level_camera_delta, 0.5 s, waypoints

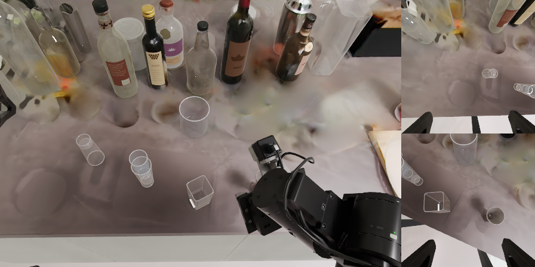R 125 508 171, -25 78 58, 92 -1 40, 82. L -350 390 264, 0 87 50, 100 0 0, 92. Camera 702, 3 87 50, 100 -3 0

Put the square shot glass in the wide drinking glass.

R442522482509495506499
